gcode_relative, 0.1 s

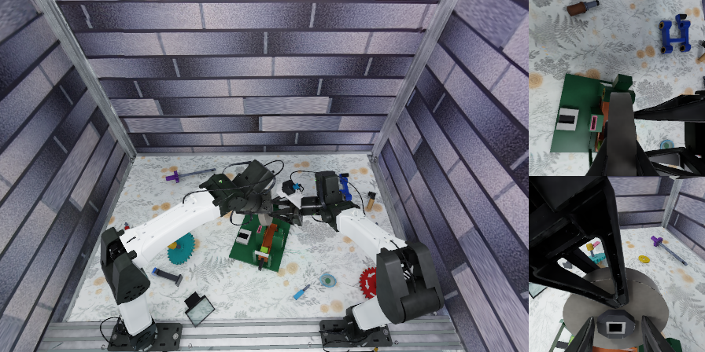R 314 -75 215, 15 94 -31, 99 -16 0, 45. L 315 -38 236, 44 -32 -84, -15 -95 28, 20. Camera -115 -36 903, 63 -1 -78, -2 -100 0

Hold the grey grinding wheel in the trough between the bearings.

T1 G91 G1 X-1.1 Y-2.0 Z0.1 A0.0 B0.1 C0.1 S44.7
T2 G91 G1 X-0.1 Y0.2 Z-0.3 A0.0 B0.0 C0.0 S0.2
